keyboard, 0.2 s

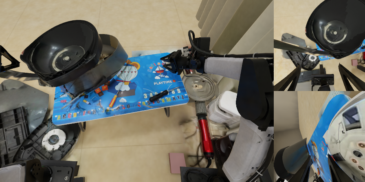R 135 539 449, -71 53 47, 43 85 -32, 39. L -372 283 233, 3 88 47, 100 -1 -3, 92. Camera 587, 0 88 47, 100 0 0

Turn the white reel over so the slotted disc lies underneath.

R> a2 f1 s1
